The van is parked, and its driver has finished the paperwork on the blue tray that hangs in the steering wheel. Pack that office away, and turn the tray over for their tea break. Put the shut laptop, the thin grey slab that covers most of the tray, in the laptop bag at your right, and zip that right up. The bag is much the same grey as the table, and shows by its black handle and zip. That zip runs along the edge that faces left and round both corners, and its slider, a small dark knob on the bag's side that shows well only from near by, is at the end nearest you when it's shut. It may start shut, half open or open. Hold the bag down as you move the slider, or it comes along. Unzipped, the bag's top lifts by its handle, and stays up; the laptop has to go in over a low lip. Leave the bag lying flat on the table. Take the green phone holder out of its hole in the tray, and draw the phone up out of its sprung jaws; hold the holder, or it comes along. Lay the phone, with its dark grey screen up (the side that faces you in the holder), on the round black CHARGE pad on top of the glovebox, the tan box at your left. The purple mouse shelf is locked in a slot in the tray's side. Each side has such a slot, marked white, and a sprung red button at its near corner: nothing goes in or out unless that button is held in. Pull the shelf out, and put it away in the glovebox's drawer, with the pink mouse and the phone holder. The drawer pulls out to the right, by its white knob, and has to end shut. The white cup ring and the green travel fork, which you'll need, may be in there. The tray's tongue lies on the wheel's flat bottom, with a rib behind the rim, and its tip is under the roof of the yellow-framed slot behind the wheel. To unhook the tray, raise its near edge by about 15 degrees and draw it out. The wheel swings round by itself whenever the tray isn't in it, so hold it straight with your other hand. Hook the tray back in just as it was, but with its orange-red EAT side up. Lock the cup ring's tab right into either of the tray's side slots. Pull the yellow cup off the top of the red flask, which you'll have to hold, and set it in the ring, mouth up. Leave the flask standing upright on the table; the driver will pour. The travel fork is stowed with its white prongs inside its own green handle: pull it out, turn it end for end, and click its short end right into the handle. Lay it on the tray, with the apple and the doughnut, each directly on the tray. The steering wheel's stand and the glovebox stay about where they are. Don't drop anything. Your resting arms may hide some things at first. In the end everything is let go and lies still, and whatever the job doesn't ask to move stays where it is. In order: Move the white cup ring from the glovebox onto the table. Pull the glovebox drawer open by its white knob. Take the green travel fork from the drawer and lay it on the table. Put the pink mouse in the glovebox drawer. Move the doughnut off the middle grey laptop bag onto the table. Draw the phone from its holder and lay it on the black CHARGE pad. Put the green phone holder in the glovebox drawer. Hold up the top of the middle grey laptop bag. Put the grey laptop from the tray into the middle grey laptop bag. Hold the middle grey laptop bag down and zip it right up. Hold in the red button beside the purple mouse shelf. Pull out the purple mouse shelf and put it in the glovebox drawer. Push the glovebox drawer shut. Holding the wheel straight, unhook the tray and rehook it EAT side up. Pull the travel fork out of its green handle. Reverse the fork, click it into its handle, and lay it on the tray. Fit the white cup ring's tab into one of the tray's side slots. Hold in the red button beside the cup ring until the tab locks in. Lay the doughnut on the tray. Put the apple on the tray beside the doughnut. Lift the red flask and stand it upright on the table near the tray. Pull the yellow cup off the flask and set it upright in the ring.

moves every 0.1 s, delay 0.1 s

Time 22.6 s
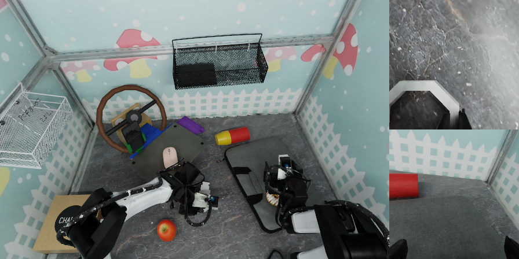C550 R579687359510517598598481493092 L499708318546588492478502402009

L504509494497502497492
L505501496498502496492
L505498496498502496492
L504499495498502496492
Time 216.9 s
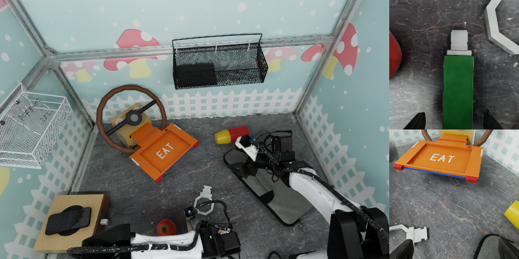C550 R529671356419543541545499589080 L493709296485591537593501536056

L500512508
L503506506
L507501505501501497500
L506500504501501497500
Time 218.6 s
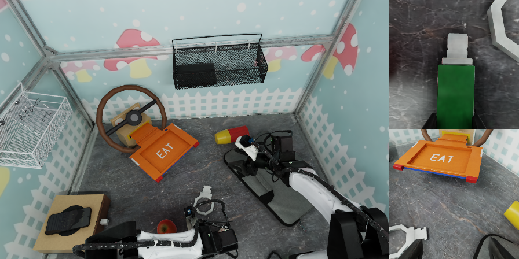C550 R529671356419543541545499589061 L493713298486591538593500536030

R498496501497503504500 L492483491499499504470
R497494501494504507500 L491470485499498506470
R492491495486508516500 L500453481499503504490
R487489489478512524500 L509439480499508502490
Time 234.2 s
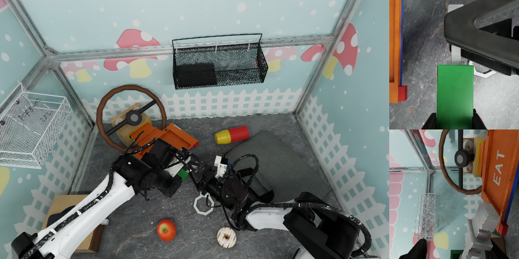C550 R487666343425498566498600500054 L477666329526592530575500434031

R500505499
R500503499
hold
hold
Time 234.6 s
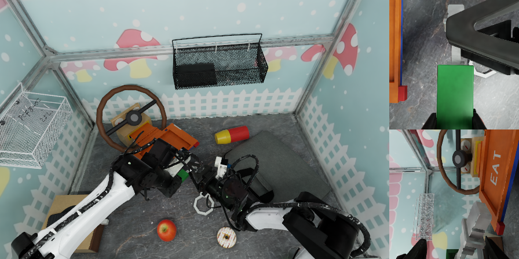C550 R488667343425499566499600499054 L477666329526592530575500434031

hold
R500502500499500500460
R501503500498500501460
R500503499498499500466
R499502498499498500485
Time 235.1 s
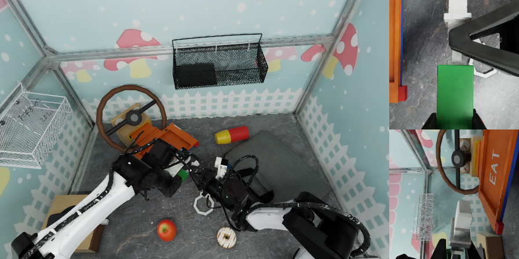C550 R488667343425500566498600498013 L477666329526592530575500434031

R502500503500497500491
R506499508500497500491
R511499514501497500491
R514498517502497499491
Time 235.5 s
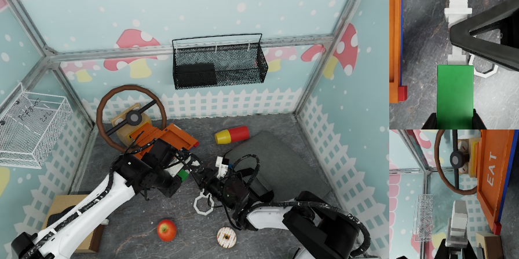C550 R490668344425501566499600497010 L477666329526592530575500434031

R513498517507497495491
R512496516513497491491
R509495515527498480491
R508494515539498470491
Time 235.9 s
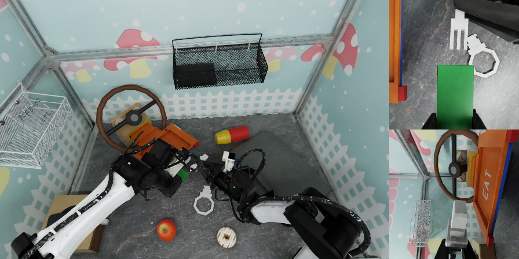C550 R496669351426502567504600502010 L477666329526592530575500434031

R504492511551499460491
R501490508559499454491
R497489504563498452491
R497489503564498451491
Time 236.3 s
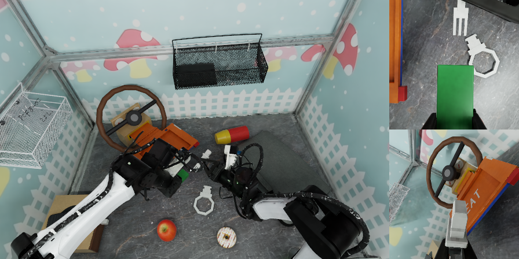C550 R499671353426504568541582540010 L477666329526592530575500434031

R497488504565499451491
R498487505565499451491
R497487504565500451491
R497487504565500451491
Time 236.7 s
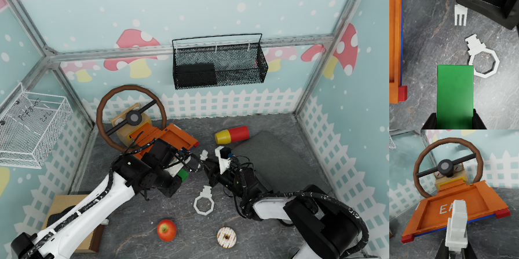C550 R500672354426504568567521571010 L477666329526592530575500434031

R496487502565500451491
R495487501565500451491
R494487500564500452491
R494487500563500453491
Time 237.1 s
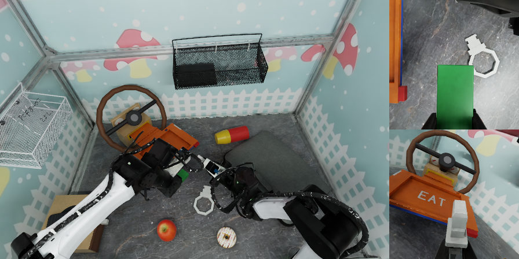C550 R500671354427504568557448564010 L477666329526592530575500434031

R494487500557500457491
R495487500551501462491
R492486497542501470491
R490486493534502477491
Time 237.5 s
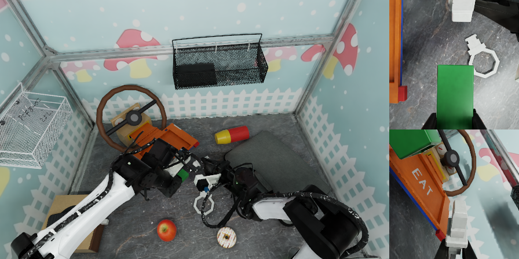C550 R499671354427503568522407528010 L477666329526592530575500434031

R486486488525500484491
R485486485519499490491
R490486490512500495491
R496486495508500498491
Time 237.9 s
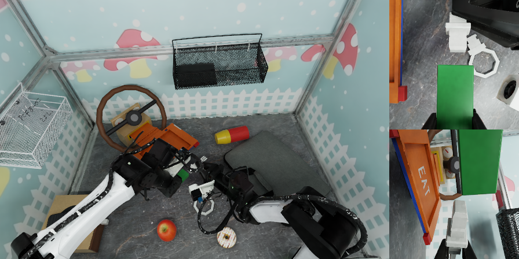C550 R495671350425503567503400508010 L477666329526592530575500434031

R500486500506501500491
R501486501505501501491
R501486500504501502491
R501486500503500502491
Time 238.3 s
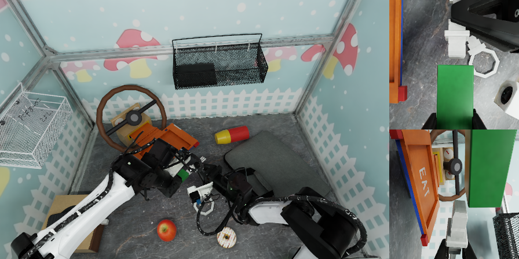C550 R494671350426503567500400504010 L477666329526592530575500434031

R500487500503500503491
R500489500502500502491
R499494500
R499495500
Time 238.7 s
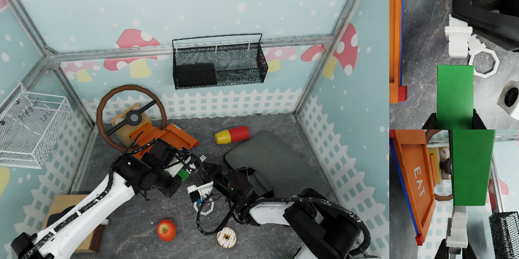C550 R494668350426501567501400503010 L477666329526592530575500434031

R499496500
R499498501
R499498501
R499498501
R499498501
R499498500
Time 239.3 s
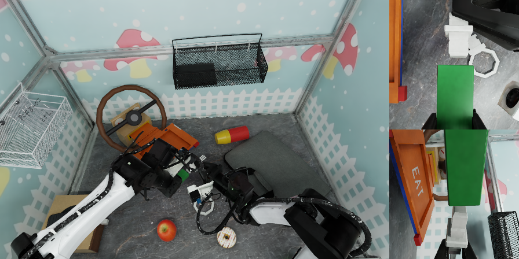C550 R494667350426500567502400502010 L477666329526592530575500434031

hold
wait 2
R499499500504501498491
R499498500508502495491
R498497499509501494491
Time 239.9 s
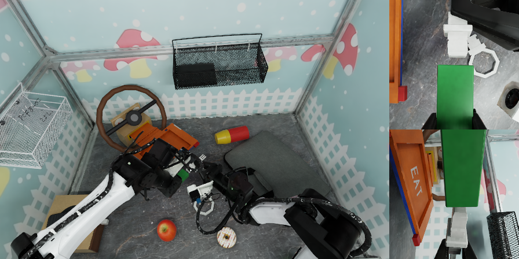C550 R494667350426500567501400500010 L477666329526592530575500434031

R498496499508501495491
R498496499506501497491
R499497499504501498491
R500498500
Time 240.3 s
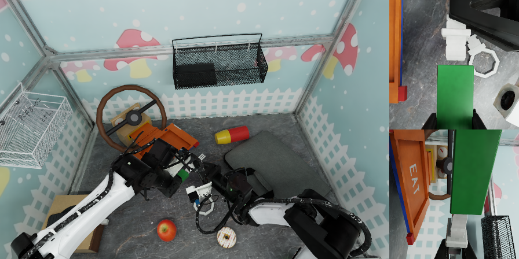C550 R493667349427499568496400494010 L477666329526592530575500434031

R501498501
R501498501
R501498500
R501498500
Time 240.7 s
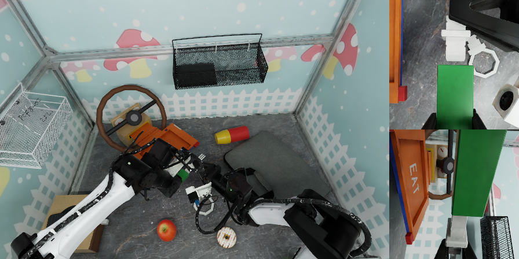C550 R493667349427499568495400493010 L477666329526592530575500434031

hold
hold
hold
hold
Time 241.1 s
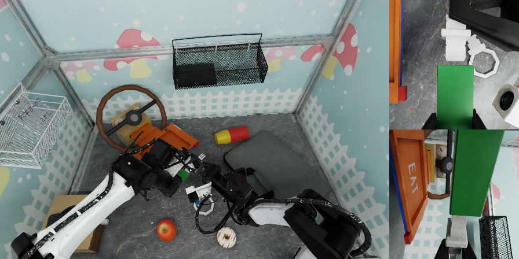C550 R493666349427498568495400492010 L477666329526592530575500434031

hold
R500497499502500502491
R499495498504500504491
R498498497503500503491
R496506496500500500491
R495513495498500498491
